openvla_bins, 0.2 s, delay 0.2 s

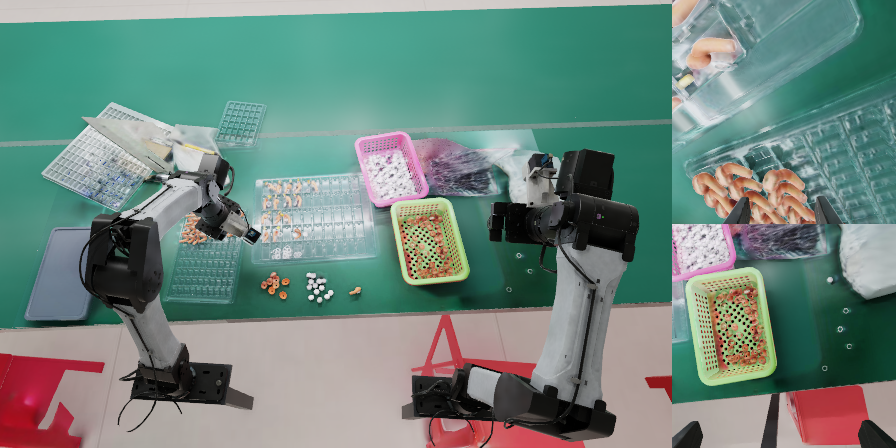R 334 1 738, 2 1 100, 100 6 -2, 95. L -279 14 1041, 5 37 93, -50 81 -30, 40. Camera 976, 0 -46 -89

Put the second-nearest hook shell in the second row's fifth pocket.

128 128 128 128 128 128 255 128 130 132 128 128 128 106
